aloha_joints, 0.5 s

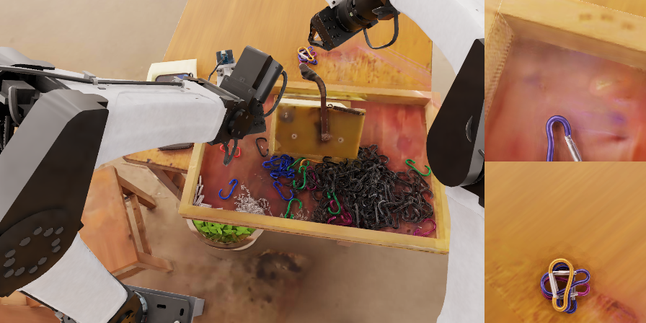R joints 15 139 124 -46 -17 -27, 555 -37 79, 37 40 -84, 72 -69 -2, 46. L joints -25 106 55 -14 -22 -37, 383 117 17, 52 16 -84, 28 -96 -1, 61. Camera 62 7 558, 38 14 -91, 16 -98 -8
[-0.445, 1.850, 0.967, -0.245, -0.378, -0.651, 0.64, 0.254, 2.432, 2.160, -0.802, -0.302, -0.475, 0.49]

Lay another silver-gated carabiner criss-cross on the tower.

[-0.445, 1.850, 0.967, -0.246, -0.378, -0.651, 0.65, 0.254, 2.434, 2.161, -0.778, -0.304, -0.484, 0.48]
